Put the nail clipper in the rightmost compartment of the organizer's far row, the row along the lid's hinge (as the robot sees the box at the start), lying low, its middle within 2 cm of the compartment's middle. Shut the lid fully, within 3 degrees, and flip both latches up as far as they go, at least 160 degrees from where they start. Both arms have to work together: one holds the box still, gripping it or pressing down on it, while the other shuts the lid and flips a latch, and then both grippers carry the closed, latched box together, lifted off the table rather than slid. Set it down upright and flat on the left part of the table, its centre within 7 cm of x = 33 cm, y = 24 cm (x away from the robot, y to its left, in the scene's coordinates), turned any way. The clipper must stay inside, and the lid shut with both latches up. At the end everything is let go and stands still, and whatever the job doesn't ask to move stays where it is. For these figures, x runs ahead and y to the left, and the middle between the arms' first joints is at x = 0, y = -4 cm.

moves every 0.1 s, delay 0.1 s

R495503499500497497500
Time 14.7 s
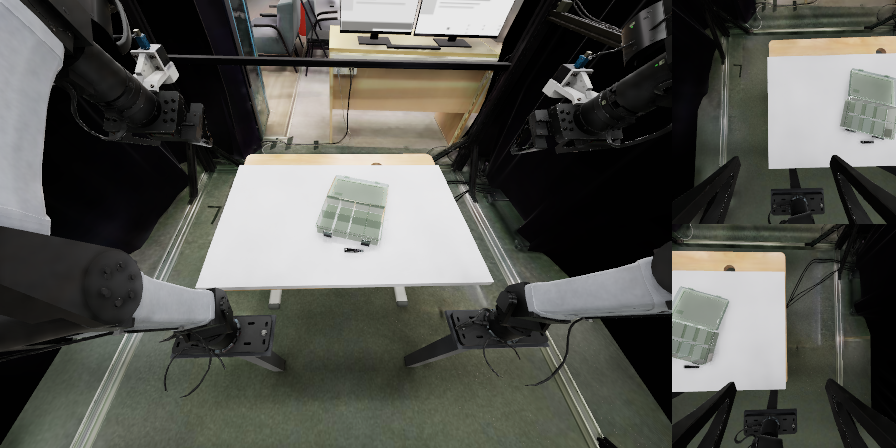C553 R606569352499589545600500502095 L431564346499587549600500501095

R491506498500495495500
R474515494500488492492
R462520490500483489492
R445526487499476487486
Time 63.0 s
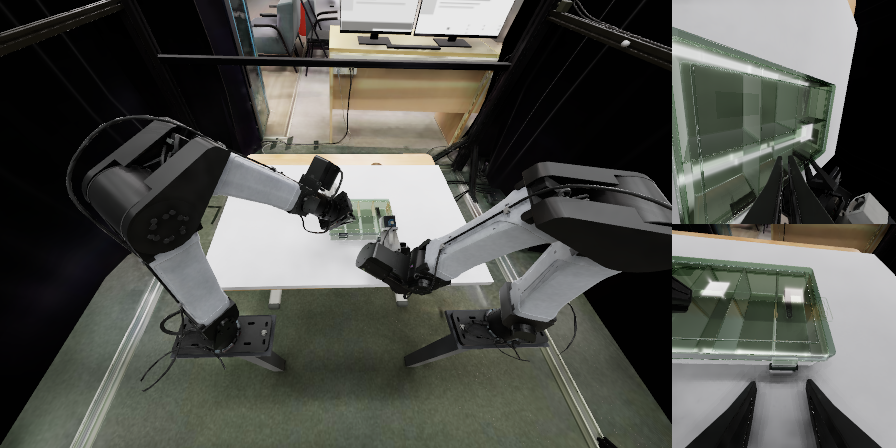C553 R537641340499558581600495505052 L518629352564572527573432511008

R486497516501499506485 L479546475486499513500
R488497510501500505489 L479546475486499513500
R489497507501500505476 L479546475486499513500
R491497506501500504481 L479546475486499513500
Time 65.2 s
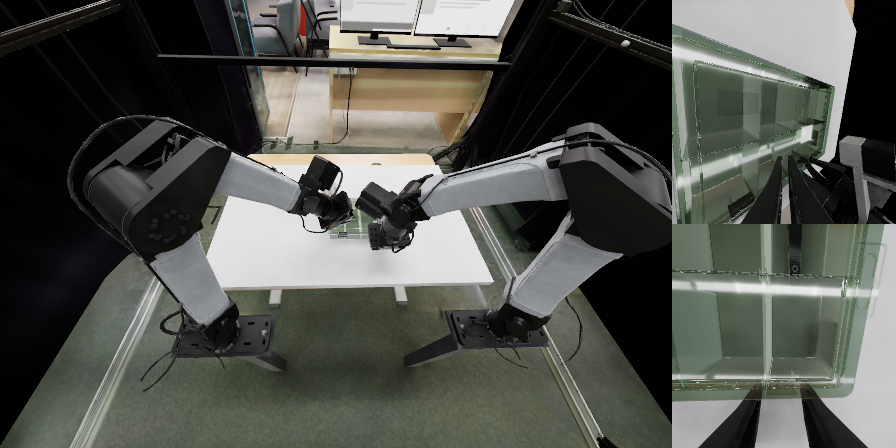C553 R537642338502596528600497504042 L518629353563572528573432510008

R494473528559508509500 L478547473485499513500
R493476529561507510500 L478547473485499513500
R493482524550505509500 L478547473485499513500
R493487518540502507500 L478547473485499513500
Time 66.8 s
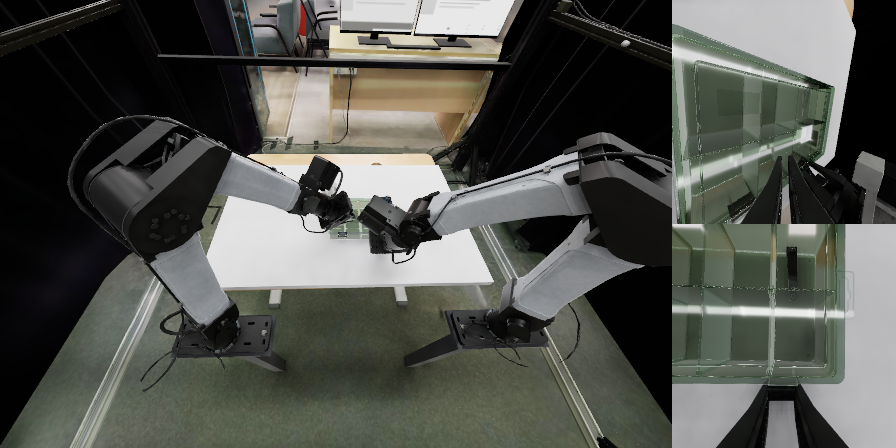C553 R537641339499592538600500504026 L518629353563572528573432510008

R503497476458497497490 L478547473485499513500
R503498485471498498490 L478547473485499513500
R502499492495502498517 L478547473485499513500
R501499500514505499517 L478547473485499513500
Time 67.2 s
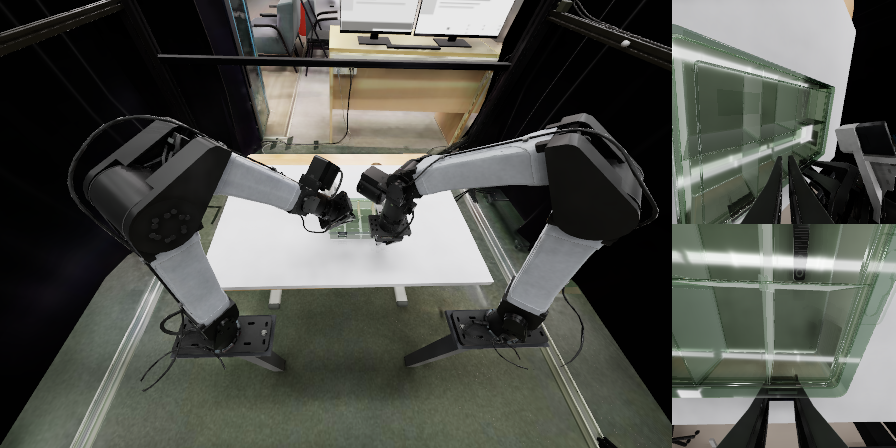C553 R537639338499600502600501504027 L518629353563572528573432510008

R501497500531507500512 L478547473485499513500
R499488503543509503500 L478547473485499513500
R495480509551508507494 L478547473485499513500
R492478513554508509494 L478547473485499513500
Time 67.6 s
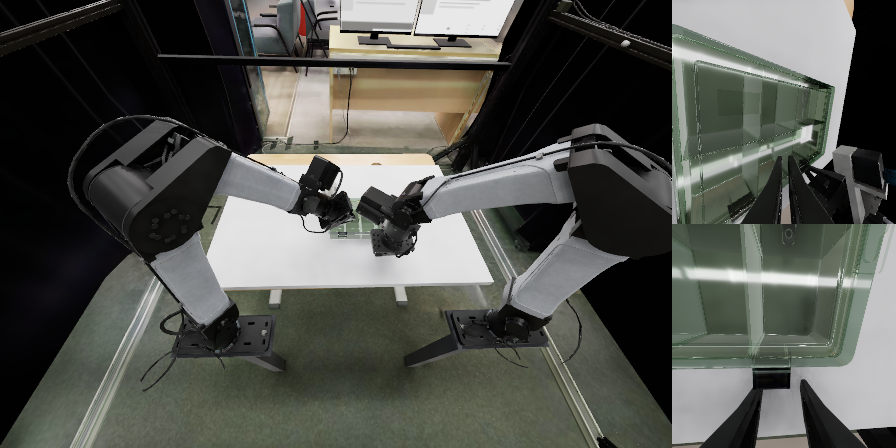C553 R539642331503597522600496504040 L518629353563572528573432510008

R493483517552507509478 L478547473485499513500
R494486519550507508481 L478547473485499513500
R495488519541505508482 L478546473485499513500
R495491515532504507492 L478546473485499513500
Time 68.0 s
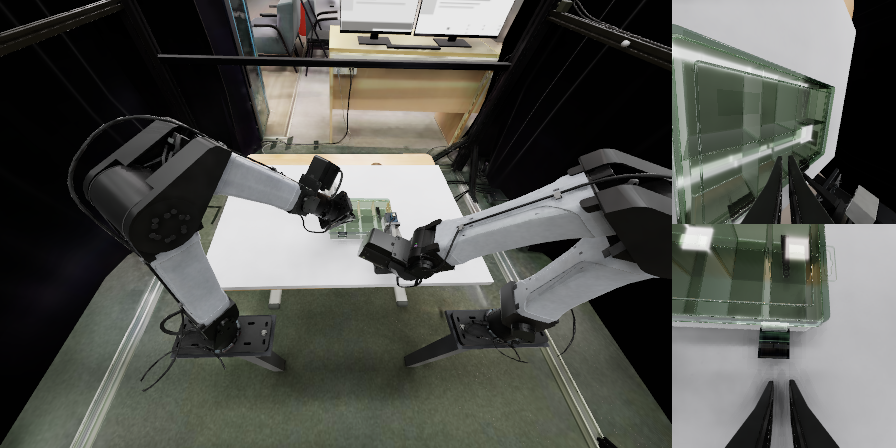C553 R539642331500579561600496504016 L518629353563572528573432510008

R497494509519502505500 L478547473485499513500
R498497504509501503500 L478547473485499513500
R497495502504501503500 L478547473485499513500
R497494503502501502500 L478547473485499513500
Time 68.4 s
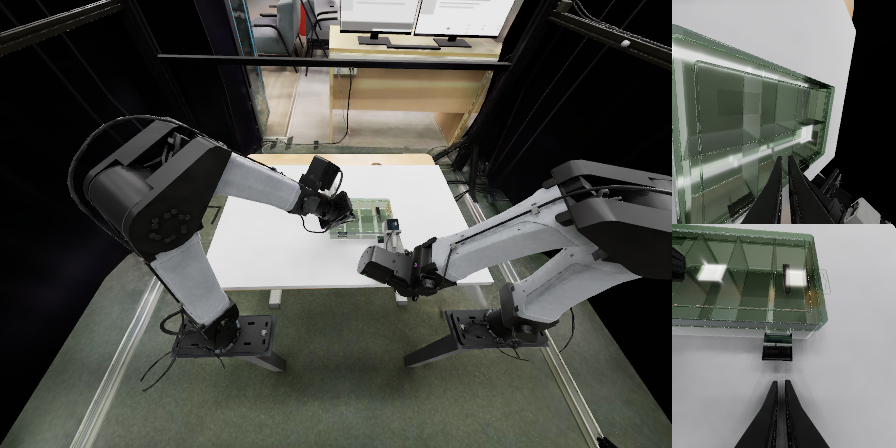C553 R538642332499569572600498504010 L518629353563572528573432510008

R498494502502501502500 L478547473485499513500
R498494502502501502500 L478547473485499513500
R497494502502501502500 L478547473485499513500
R498494502502501502500 L478547473485499513500
R497494502503501502500 L478547473485499513500
R497494503503501502500 L478546473485499513500
R497494503503501502500 L478547473485499513500
R497494503503501502500 L478547473485499513500
R497494503503501502500 L478547473485499513500
R497494503503501502500 L478547473485499513500
R497494503502501502500 L478547473485499513500
R497494502502501502500 L478547473485499513500
R497495502502501502500 L478547473485499513500
R498495502502501502500 L478547473485499513500
R498495502502501502500 L478547473485499513500
R498495502502501502500 L478547473485499513500
R498495502502501502500 L478547473485499513500
R498495502502501502500 L478547473485499513500
R498495502 L478547473485499513500
R498496502 L478547473485499513500
R498496501 L478547473485499513500
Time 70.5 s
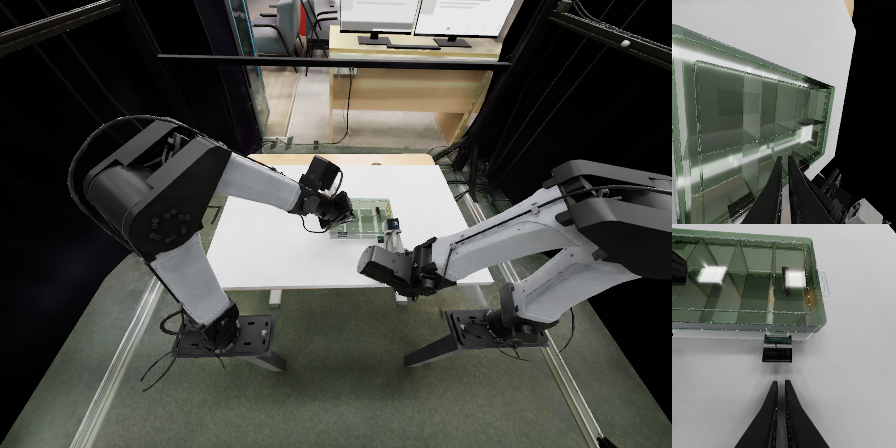C553 R538642332499569573600498504010 L518629353563572528573432510008

R498497501 L478546473485499513500
R498498500 L478547473485499513500
R498498500 L478547473485499513500
R499498500 L478547473485499513500
R493500506500498501500 L478547473485499513500
R489503512499497501500 L478547473485499513500
R489502517499497500500 L478547473485499513500
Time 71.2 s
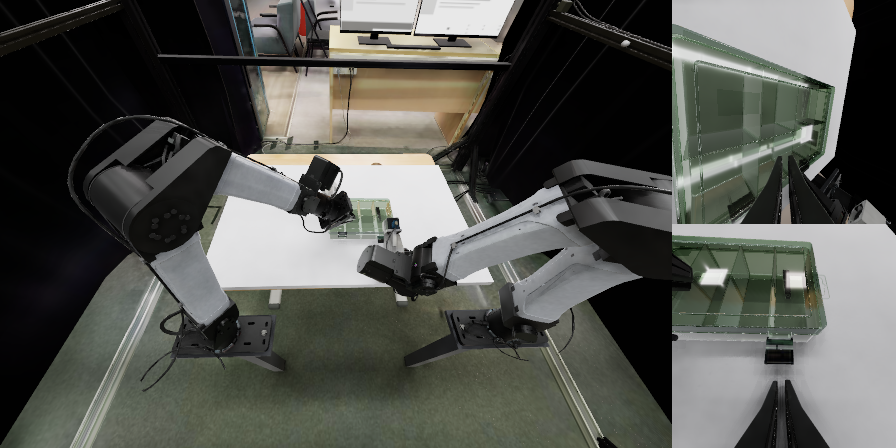C553 R537641333498567574600499504010 L518629353563572528573432510008

R493504518498497499500 L478547473485499513500
R499500511497497498500 L478546473485499513500
R503495505497498497500 L478546473485499513500
R501490503497497497500 L478547473485499513500
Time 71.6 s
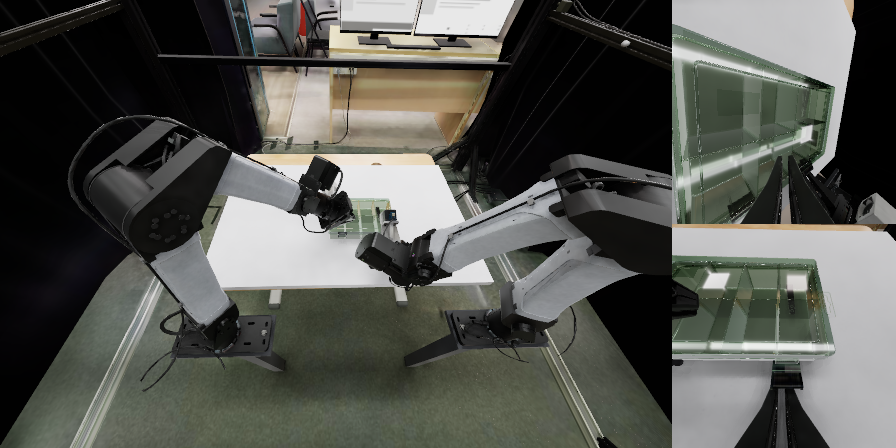C553 R536639338497566575600500503010 L518629353563572528573432510008

R499486503497497498500 L478547473485499513500
R499487507497497499500 L478547473485499513500
R499492509496497499500 L478547473485499513500
R499496510496497499500 L478547473485499513500
